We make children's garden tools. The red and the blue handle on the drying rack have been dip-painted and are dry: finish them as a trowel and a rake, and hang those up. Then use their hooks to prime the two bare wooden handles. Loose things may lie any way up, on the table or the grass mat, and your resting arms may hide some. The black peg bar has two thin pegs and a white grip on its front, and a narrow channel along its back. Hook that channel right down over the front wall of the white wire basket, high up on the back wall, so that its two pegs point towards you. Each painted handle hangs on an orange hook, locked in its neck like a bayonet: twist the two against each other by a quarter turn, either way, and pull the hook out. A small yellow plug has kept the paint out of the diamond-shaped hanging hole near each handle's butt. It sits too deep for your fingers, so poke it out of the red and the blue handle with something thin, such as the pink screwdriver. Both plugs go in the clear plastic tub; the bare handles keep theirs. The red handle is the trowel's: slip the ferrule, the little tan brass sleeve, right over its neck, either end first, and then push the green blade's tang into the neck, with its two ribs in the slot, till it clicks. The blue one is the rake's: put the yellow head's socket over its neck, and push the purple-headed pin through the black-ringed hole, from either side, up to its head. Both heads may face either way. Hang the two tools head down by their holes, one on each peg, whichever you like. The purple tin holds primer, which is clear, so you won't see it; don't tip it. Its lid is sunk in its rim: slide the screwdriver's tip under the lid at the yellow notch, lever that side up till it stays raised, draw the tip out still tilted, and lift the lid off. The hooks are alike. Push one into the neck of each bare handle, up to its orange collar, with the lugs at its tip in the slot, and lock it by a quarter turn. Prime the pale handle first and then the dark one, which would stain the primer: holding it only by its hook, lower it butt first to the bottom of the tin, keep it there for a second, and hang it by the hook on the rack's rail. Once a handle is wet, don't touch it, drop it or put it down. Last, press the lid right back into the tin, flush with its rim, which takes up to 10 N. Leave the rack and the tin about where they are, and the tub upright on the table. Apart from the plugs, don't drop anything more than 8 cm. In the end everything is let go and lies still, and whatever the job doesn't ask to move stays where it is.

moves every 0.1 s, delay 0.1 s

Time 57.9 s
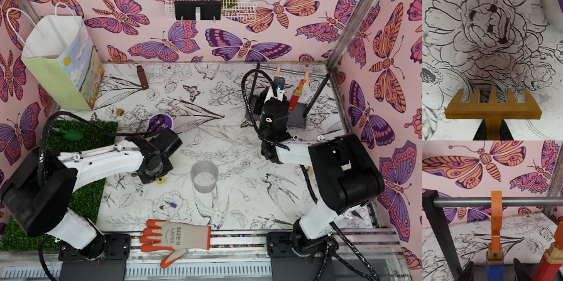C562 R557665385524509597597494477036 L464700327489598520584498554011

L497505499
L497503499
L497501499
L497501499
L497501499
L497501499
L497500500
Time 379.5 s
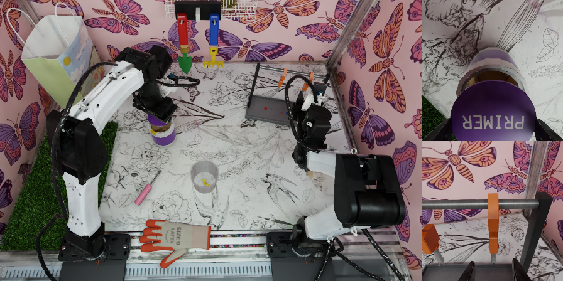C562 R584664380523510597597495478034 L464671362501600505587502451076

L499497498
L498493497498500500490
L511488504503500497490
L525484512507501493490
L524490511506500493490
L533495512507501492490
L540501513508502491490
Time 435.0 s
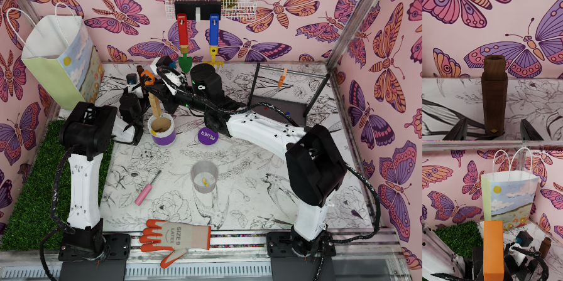C562 R465639368411511544543496590010 L441694411495509599600497506050

R552503512499517499491
R552501510500517500491
R536497506501512500491
R536499506502512501491
R539502505501513500491
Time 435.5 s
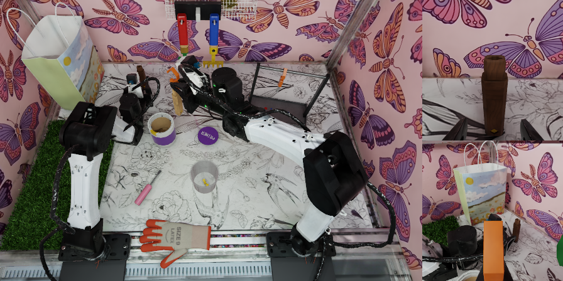C562 R481641372420512559559497581010 L441694411495509599600497506050

R548507505500515500491
R540502505501513500491
R540500506502513501491
R541502505502514501491
R548506504501516501491
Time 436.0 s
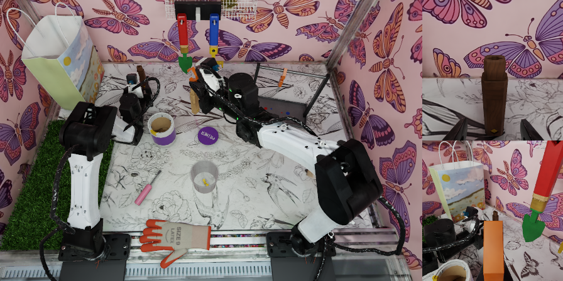C562 R495644374430513570570497571010 L441694411495509599600497506050

R540504504501513501491
R540502504502514501491
R542502503503514501491
R548506502502516501491
R540504502502513501491
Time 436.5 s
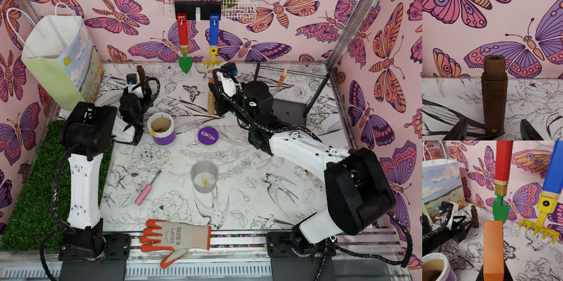C562 R511647376443513581582497558010 L441694411495509599600497506050

R540503502502514501491
R542504501502514501491
R548507501502516500491
R540504501502514500491
R540504500502514501491
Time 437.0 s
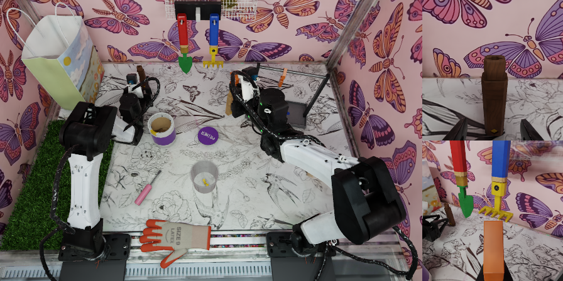C562 R526650378458512590590496543010 L441694411495509599600497506050

R542505499502515501491
R549507499502517501491
R540505499502514501491
R540504499502514501491
R541505499502515500491
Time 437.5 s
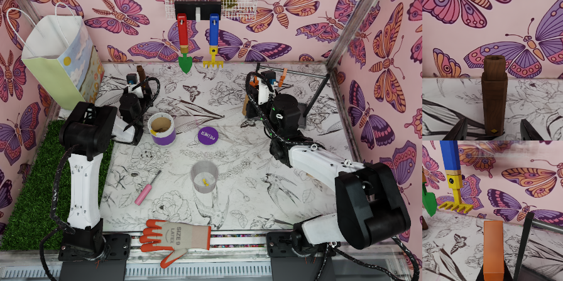C562 R540653379474511596596497527010 L441694411495509599600497506050

R548507499502517500491
R540506498502514500491
R539506499502514500491
R540506501502514500491
R544509502501515500491
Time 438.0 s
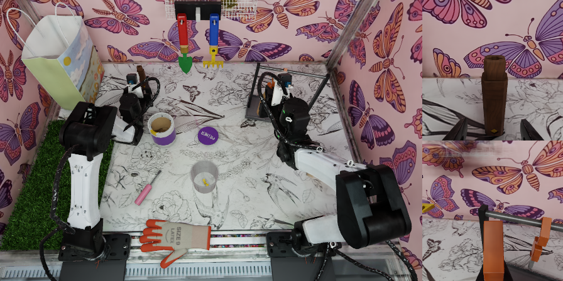C562 R554655380490509599599496510010 L441694411495509599600497506050

R544513504500515500491
R536517505498513500491
R528518505498510500491
R519514502498507500491
R515509503499505500491
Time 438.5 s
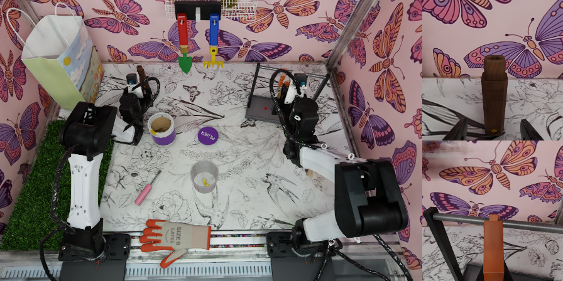C562 R567658383505509599600497495010 L441694411495509599600497506050

R512505505499504500491
R511504507499504499491
R509503508500503499491
R508501507
R507501506
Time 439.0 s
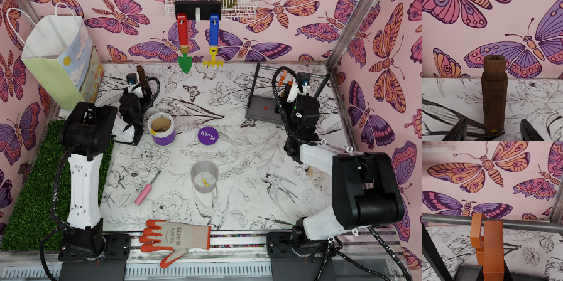C562 R569660385508510599600497492010 L441694411495509599600497506050

R506500507
R504498507
R503499505
R503499502
R502500500
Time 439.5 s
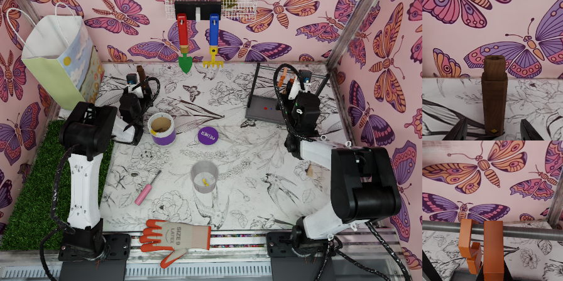C562 R571660388510510599600497491010 L441694411495509599600497506050

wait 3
R505500501500502499491
R509500502
R517501504499504499491
R523500505500506499491
R525501506499506499491
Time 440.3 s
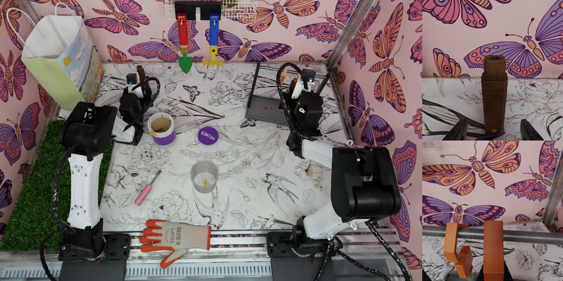C562 R576659389514509599599497486010 L441694411495509599600497506050

R525502506499506500491
R524501506499506500491
R522502506499505500491
R520502505499504499491
R519501505499504499491
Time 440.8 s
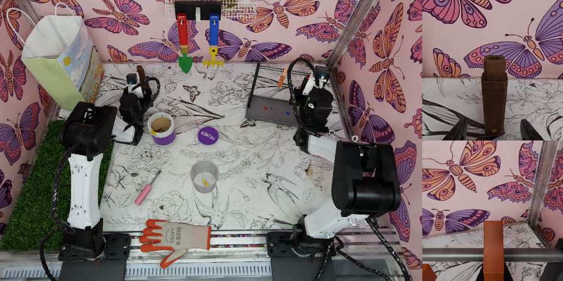C562 R586659391522509597598497478010 L441694411495509599600497506050

R512501503
R505504502500501500491
R502506501
R500509501
R500511499
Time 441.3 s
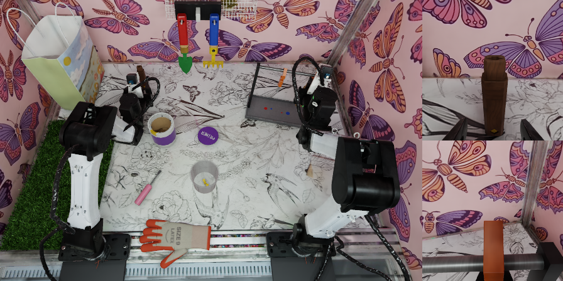C562 R589661392525509597597497476010 L441694411495509599600497506050

R499510498
R499512496
R499515495
R498518494497500500491
R498517494496500500491
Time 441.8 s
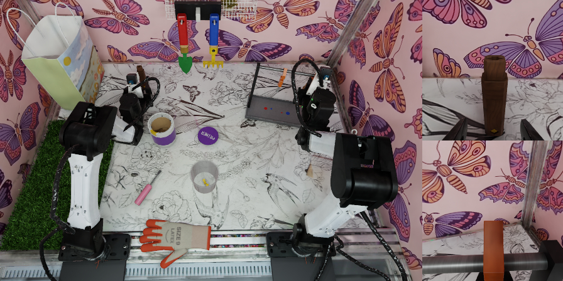C562 R589662393525507597597497476010 L441694411495509599600497506050

R499514494496500500491
R499512495497500500491
R499512495497500500491
R499512495497500500491
R499512495497500500491
R499510495497500500491
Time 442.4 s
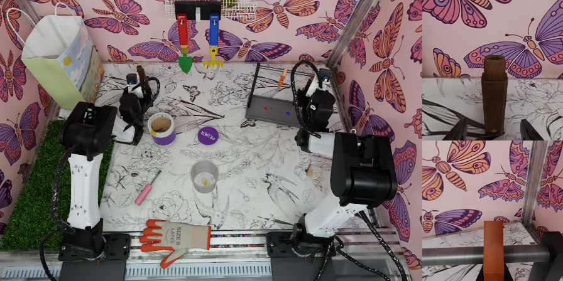C562 R589664392525508597597497476010 L441694411495509599600497506050

R499507497
R500503499
hold
hold
R500501500500500500528
R500500500500500500528
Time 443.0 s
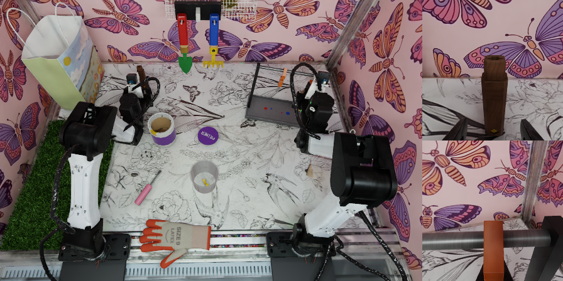C562 R589665391525510596597497476014 L441694411495509599600497506050

R500500500500500500522
hold
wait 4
R498501496 L499503505499501500500
R496501491 L498506509498501500500
R495500482 L497505517
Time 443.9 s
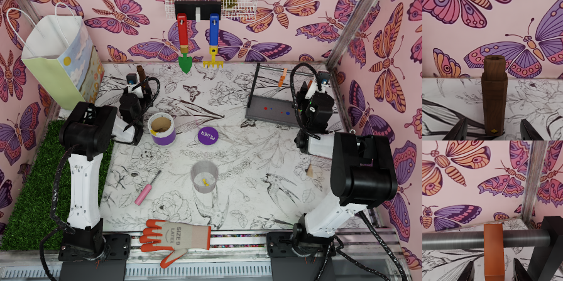C562 R589667390525511596597497476036 L441694412495509599600497505050

R495494475500500500500 L499506523
R493484470503502500500 L497511523
R493480469504504500500 L496522520495501501500
R480488477503504500500 L495530514494500501500
R469497485501503500500 L495531512494500501500
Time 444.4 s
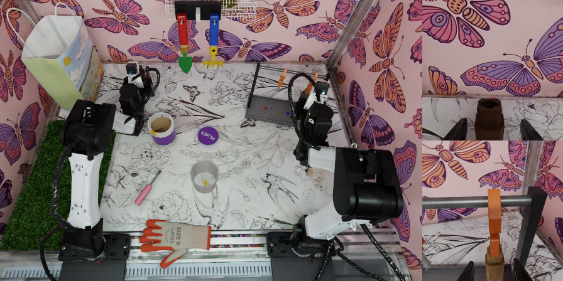C562 R585666380525511596597496475036 L442688420495504600600496505050

R472500492 L496527508494500501500
R475497498502503501500 L496523506495500501500
R480495503502503501500 L496521504495500501500
R479493507503502501500 L496522503495500501500
R480492508503501501500 L496522503495500501500
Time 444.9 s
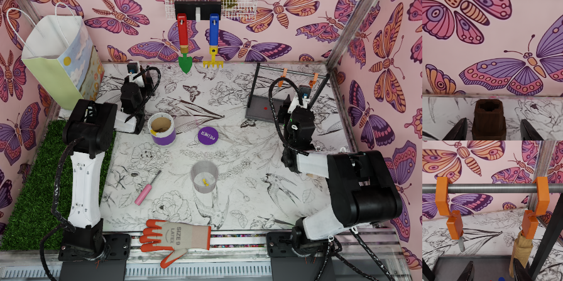C562 R572668379523513596597493478036 L442690421495505600600496505050

R485487510504501502500 L496522503495500501500
R488485510505502502500 L497520502496501501500
R489486510505501502500 L498515500497501500500
R489488509504501502500 L500506500
R491488508504501502500
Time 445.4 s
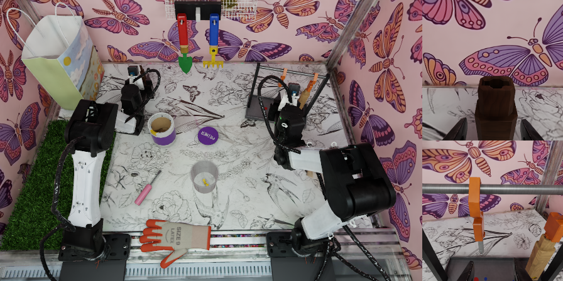C562 R567668382522511597597493479036 L440696421496510599600497505050

R493487507504501502500 L501497501
R493488507504501502500 L501497500
R493488507503501502500 L501497500
R491488507503500502500
R493488506503501502500
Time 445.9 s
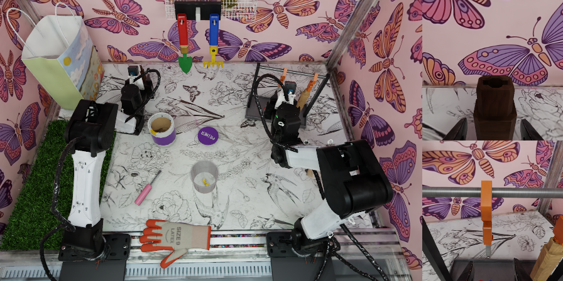C562 R564666383521510597598494479036 L441695422496509599600497504050

R496491505502501502500 L500498500
R497493504
R498493504 L500498500
R498494503
R498494503
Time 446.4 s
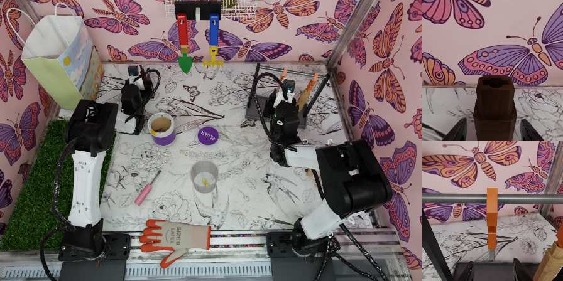C562 R564665384522509597598494479036 L441695422496509599600497504050

R498495503
R499498502
hold
hold
hold
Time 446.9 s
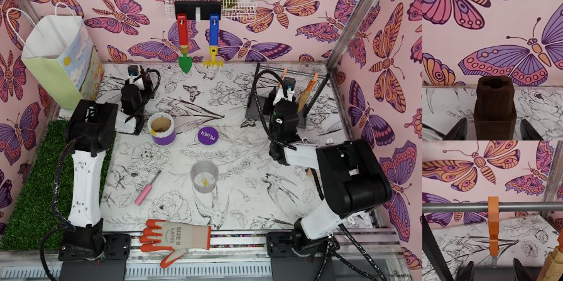C562 R563664384522508597597496478036 L441695422496509600600497504050

L500499500500500500460
L500499500500500500460
L500500500500500500468
L500500500500500500476
L500500500500500500475
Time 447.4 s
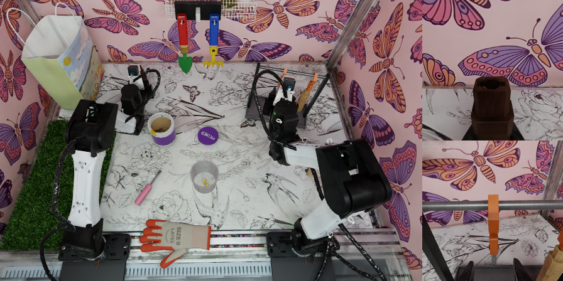C562 R563664384522509597597496478036 L441695422496509600600497504026

L500500500500500500475
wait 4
R501500504
R503501509
R504501516
R506501520
R506500519
R505499513
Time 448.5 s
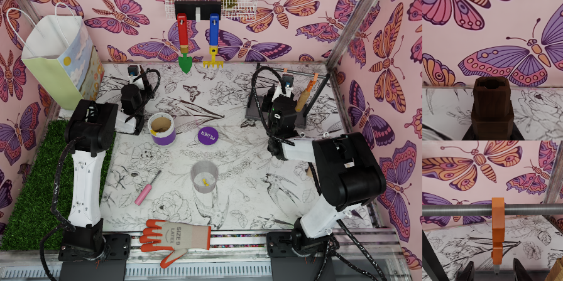C562 R564665390523509597597496477036 L441695422496509600600497504026

R503499510
R503499510
R504500511
R504501510
R504501510
